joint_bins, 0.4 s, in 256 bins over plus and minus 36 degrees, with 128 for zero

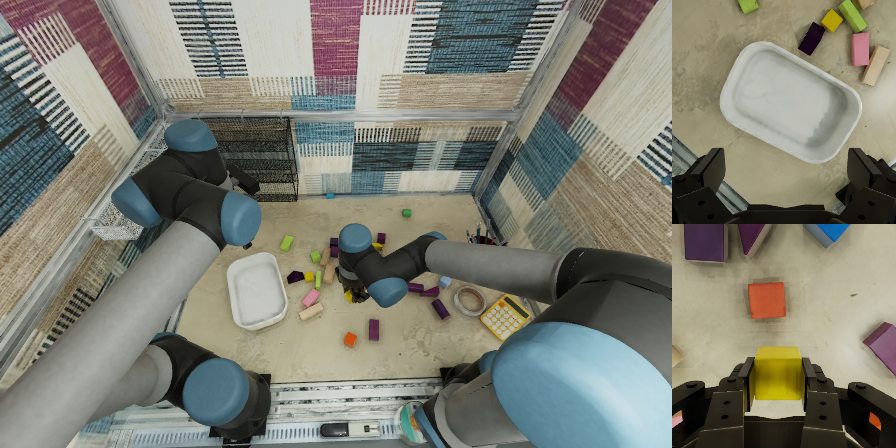R joints -151 -89 133 -134 -90 82, 270 2 69, -1 -1 -100, -80 -60 1, 29. L joints -205 -117 116 -88 -91 17, 322 298 307, -1 -1 -100, -68 -74 1, 85. Camera -114 59 877, 63 -2 -77, -3 -100 0

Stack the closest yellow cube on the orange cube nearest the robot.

136 122 132 130 128 121 31 128 128 128 128 128 128 255
